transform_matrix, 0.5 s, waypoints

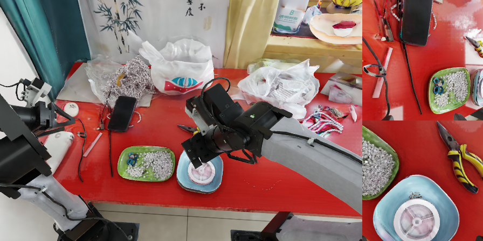R 210 -37 156, 39 26 -88, 59 -81 2, 91. L 250 348 160, 41 -56 -72, 0 -79 62, 53. Camera -120 3 699, 60 4 -80, 6 -100 0
right matrix: 0.709 0.589 0.388 0.210 0.528 -0.808 0.262 -0.037 0.468 0.020 -0.884 0.156; gripper: 0.091
left matrix: 0.912 -0.002 0.411 0.250 0.252 -0.788 -0.562 0.348 0.324 0.616 -0.718 0.160; gripper: 0.053

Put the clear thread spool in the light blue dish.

right matrix: 0.750 0.609 0.257 0.200 0.574 -0.793 0.205 -0.044 0.329 -0.007 -0.944 0.183; gripper: 0.092
left matrix: 0.911 -0.002 0.413 0.250 0.253 -0.788 -0.562 0.348 0.327 0.616 -0.717 0.160; gripper: 0.054
